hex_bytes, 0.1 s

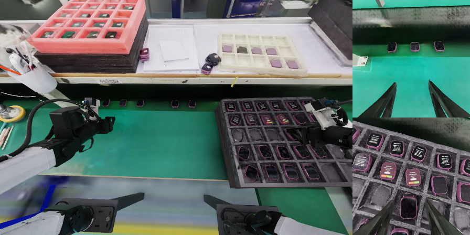R 459 433 184, -12 81 58, 96 -5 26, 60. L -336 485 263, 1 66 75, 100 0 -1, 60. Camera 565, -2 88 48, 100 2 0

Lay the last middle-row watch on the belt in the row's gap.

7D88008338217EF825890800800800800800800591
